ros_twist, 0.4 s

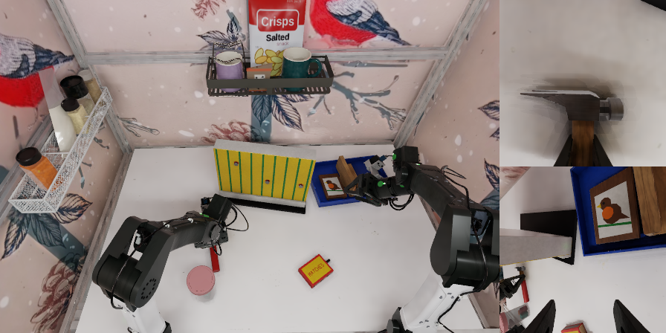R 406 -267 131, 36 56 -74, -5 -78 -62, 56. L 325 190 14, 38 9 -92, 20 -98 -1, 18. Camera -121 64 888, 65 0 -76, -2 -100 -1

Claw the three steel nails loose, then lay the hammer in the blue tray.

right_twist: {linear: {x: 0.000, y: 0.000, z: 0.000}, angular: {x: 0.00, y: 0.00, z: 0.00}}
right_gripper: {position: 0.056}
left_twist: {linear: {x: -0.004, y: -0.014, z: 0.136}, angular: {x: -0.02, y: 0.02, z: 0.00}}
left_gripper: {position: 0.000}
